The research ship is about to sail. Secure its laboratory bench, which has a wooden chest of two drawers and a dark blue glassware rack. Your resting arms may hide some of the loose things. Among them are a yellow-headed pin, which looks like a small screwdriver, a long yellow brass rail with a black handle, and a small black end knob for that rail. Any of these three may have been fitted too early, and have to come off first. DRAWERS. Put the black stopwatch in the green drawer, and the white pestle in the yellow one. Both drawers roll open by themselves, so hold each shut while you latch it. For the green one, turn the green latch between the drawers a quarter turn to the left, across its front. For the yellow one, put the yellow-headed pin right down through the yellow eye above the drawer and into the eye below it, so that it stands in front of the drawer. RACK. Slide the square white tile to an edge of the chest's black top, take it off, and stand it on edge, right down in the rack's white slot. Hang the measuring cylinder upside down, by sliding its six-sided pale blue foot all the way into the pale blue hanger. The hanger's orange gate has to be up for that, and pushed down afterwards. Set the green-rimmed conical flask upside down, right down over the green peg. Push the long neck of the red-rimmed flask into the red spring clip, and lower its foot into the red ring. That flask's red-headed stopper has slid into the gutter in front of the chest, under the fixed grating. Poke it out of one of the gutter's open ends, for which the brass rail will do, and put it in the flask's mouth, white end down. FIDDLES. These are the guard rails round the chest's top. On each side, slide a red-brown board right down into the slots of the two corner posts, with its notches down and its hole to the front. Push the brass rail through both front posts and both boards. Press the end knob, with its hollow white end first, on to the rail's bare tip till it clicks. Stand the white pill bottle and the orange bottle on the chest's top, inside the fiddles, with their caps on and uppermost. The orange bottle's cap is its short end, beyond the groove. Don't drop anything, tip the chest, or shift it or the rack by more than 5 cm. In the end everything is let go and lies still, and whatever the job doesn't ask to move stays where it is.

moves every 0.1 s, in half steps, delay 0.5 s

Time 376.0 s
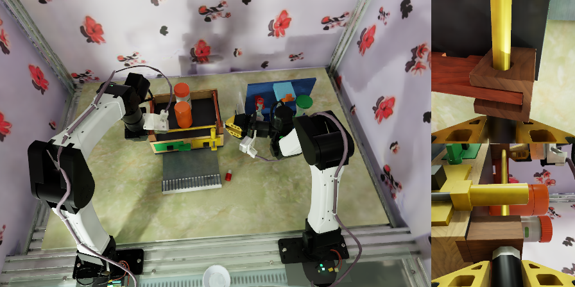C559 R504682379401500517500400502019 L432683370491598520514521403018

R453498452502476499490 L604488517511520461490
R453498452502476499490 L604488517511520461490
R453498452502476499490 L604488517511520461490
R453498452502476499490 L604488517511520461490
R465498464502482499490 L583492515507516469490
R475498473502486499490 L565494511507512474490
R477498475502488499490 L560494511506512476490
R482498481502490499490 L549496509505510481490
R486498486502492499490 L537496507503508486490
R489498489502494499490 L530498505504506488490
R493498492500496500490 L526498505503504490490
R495498493 L521500505501504491490
R497498497500498500490 L514500503502504493490
R500498500500500500490 L510500503500502496490
R503500501 L503502501501500497490
R503498503500502500490 L500502500499500498490
R503498503
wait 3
R501498502502500499514 L481508497498498507490
R500498500502500499513 L461514494495494515490
R506498489502500499510 L465514492494494513516
R510498477 L469514493494494511516
R525508454495500498500 L473506487492496512514
R538514438485502495500 L475502475487502511500
R539526429461510487500 L482484464485506510500
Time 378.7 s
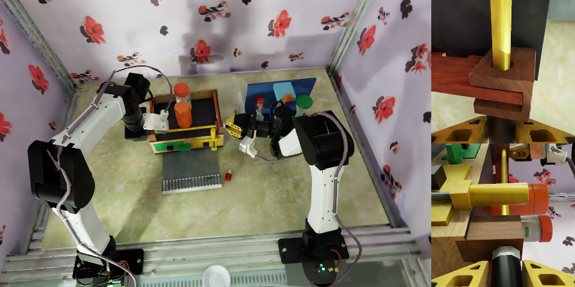C559 R504682379401500517500400502026 L432683370491598520514521403018

R532542427438516479500 L489466455484508508500
R517540429427522468500 L494448457486510508500
R511544429421524458500 L493440455488510507500
R509548425422522449500 L485452456487508510500
